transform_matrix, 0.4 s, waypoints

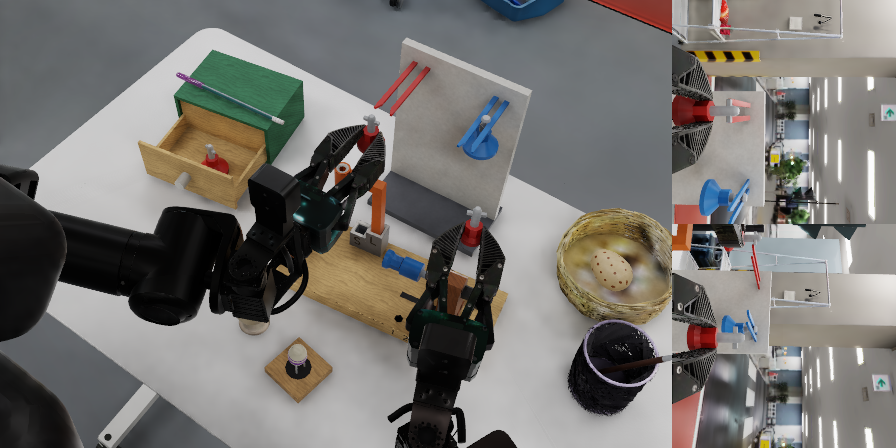R 530 -145 230, 93 34 11, 34 -94 0, 19. L 582 34 232, 100 6 6, 6 -100 1, 19. Camera 18 -325 967, 47 34 -81, 59 -81 0
right matrix: -0.105 0.339 0.935 0.530 -0.038 -0.941 0.337 -0.145 0.994 0.000 0.111 0.230; gripper: 0.019
left matrix: -0.056 0.055 0.997 0.582 0.004 -0.998 0.055 0.034 0.998 0.007 0.055 0.232; gripper: 0.019

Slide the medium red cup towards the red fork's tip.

right matrix: -0.106 0.261 0.960 0.546 -0.032 -0.965 0.259 -0.068 0.994 -0.003 0.111 0.231; gripper: 0.000
left matrix: -0.038 -0.074 0.997 0.576 0.005 -0.997 -0.074 0.111 0.999 0.003 0.039 0.231; gripper: 0.000
